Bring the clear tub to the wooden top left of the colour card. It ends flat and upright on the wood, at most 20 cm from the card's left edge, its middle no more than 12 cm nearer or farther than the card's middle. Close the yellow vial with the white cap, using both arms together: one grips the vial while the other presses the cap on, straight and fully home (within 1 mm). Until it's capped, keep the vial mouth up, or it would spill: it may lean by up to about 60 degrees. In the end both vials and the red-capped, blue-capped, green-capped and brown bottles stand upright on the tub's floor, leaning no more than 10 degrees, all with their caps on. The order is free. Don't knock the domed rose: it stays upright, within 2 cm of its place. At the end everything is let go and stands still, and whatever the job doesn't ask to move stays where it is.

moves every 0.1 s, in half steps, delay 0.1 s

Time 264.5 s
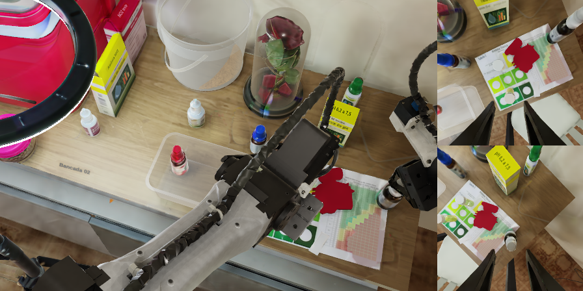C562 R572670324480591538589501545048 L529677316528591531575500434046

L498494500
L498494500
L498494500
hold
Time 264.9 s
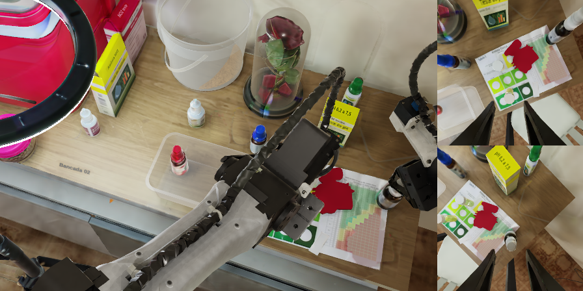C562 R572670324480591538589501545048 L529676316528591532575500434046

hold
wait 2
L502512504500500500500
L505522509502500496500
L505544509
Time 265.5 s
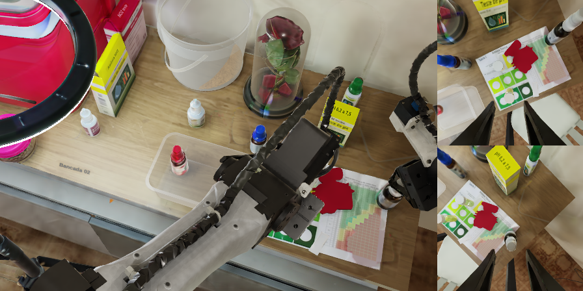C562 R572670324480591538589501545048 L529676316529590532575500434046

L503562506500500500500
L502560504
L500558502496500504500
L498548502496500504500
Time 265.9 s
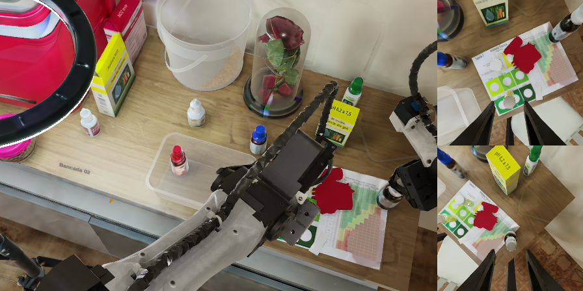C562 R572670324480591538589501545048 L528681316530590533575500434046

L500538502496500504500
L500530502
L500528502
L498530502496500504500
